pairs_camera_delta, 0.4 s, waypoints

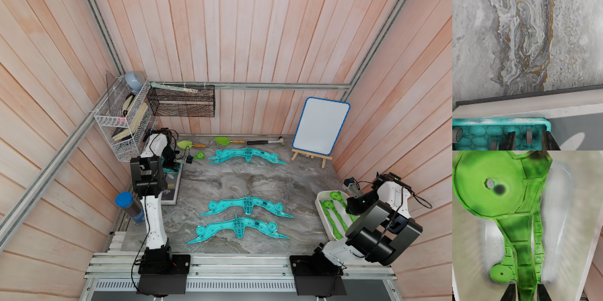R 537 261 793, -5 57 82, 99 -8 12, 15. L -265 97 989, 16 66 73, -11 75 -65, 21. Camera 886, 1 -65 -76

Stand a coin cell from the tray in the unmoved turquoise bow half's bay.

R: position x=+4 y=-9 z=-5 rotation rx=+1.5 ry=+1.1 rz=-0.6 grip=-15 | L: position x=+0 y=+0 z=+0 rotation rx=-0.5 ry=+0.1 rz=+0.2 grip=-1
